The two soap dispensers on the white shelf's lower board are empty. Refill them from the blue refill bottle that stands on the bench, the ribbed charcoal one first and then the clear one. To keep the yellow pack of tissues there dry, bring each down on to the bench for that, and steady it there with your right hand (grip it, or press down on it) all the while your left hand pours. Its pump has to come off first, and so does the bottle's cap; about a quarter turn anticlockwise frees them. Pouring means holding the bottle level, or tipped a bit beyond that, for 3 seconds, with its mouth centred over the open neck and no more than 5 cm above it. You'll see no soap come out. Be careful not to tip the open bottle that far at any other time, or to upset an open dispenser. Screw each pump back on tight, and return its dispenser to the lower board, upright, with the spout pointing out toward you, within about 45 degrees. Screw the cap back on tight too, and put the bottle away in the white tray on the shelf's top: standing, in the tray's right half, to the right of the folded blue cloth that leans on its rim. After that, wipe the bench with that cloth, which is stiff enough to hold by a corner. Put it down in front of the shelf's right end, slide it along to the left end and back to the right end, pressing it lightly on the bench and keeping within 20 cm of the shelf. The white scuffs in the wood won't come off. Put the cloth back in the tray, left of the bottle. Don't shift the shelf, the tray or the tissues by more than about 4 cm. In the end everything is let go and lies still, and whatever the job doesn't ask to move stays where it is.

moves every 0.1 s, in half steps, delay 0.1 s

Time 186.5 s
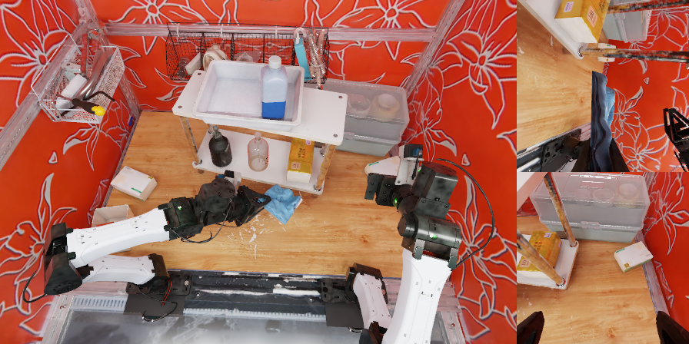C557 R585652344511557582599499487094 L514680340581543541539410519014

L607580529505504480490
L603584531505502482490
L597586530503502484490
L591588526503500486490
L575570523503500486490
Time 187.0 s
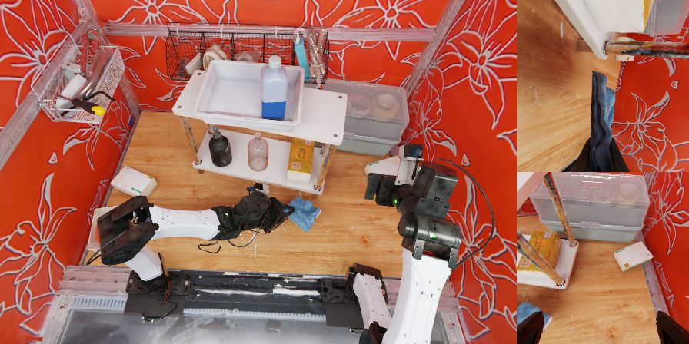C557 R585652344511557582599499487094 L532710345579548538543412520014

L567548521505500484490
L547524518507500482490
L531516513507500482490
L512522505504500490490
L502536500500500498490
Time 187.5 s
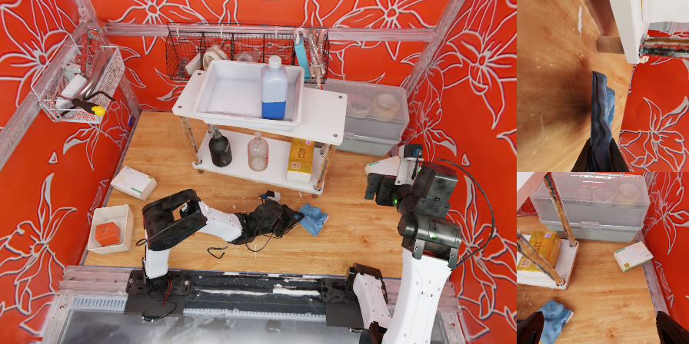C557 R585652344511557582599499487094 L539721347581544538540410519014

L494532498
L492530496
L488528495496500506490
L488528495496500506490
L488528495496500506490
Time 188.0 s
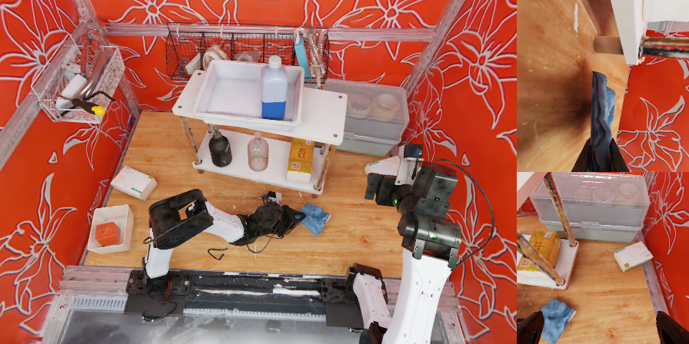C557 R585652344511557582599499487094 L541722348582541538537409518014

L488528495496500506490
L488526495496500506490
L488524495496500508490
L488524497496500508490
L490522496496500508490
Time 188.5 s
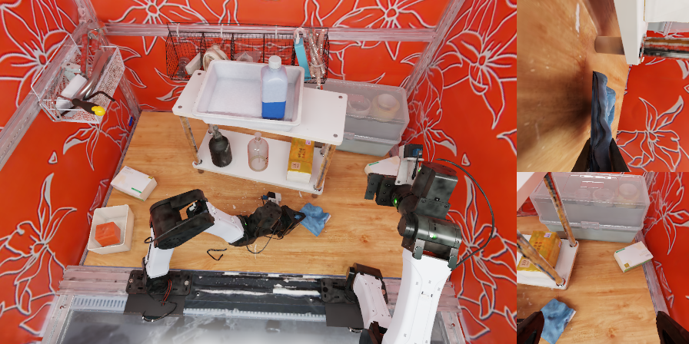C557 R585652344511557582599499487094 L540722348583541539536409518014

L490522496496500508490
L492522496496500508490
L492520496498500508490
L494518498498500506490
L494516498498500506490
L494516498498500506490
L494516498498500506490
L494516498498500506490
L494514498498500506490
L494514498
L494514498
L494514498
L472508509500488502490
L451502520500478500490
L423502523500470500490
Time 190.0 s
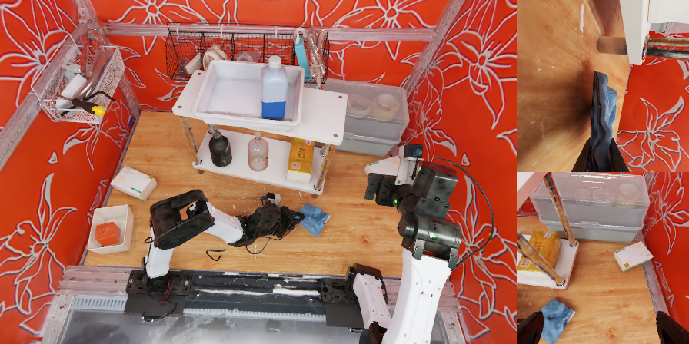C557 R585652344511557582599499487094 L539723347583540539535408520014

L405502526500464504490
L403502528502462504490
L401506532502460504490
L398506537502458504490
L398506539502460506490
